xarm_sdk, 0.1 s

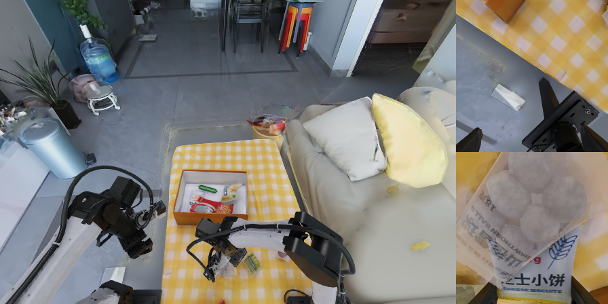R 173 -30 22, 17 -6 -98, 64 76 6, 59. L 161 250 184, 11 -13 -99, -76 -65 0, 91. Camera -104 -21 859, 68 0 -73, 0 -100 0
right.set_servo_cartesian([172.5, -29.8, 22.1, 176.5, 9.6, 139.2])
right.set_gripper_position(550)
left.set_servo_cartesian([161.0, 249.6, 184.0, -179.9, -9.6, -49.8])
left.set_gripper_position(846)

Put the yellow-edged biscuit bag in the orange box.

right.set_servo_cartesian([196.1, -33.0, 52.0, 165.9, 21.9, 133.1])
right.set_gripper_position(523)
left.set_servo_cartesian([161.2, 249.8, 184.1, -179.7, -9.7, -49.9])
left.set_gripper_position(850)
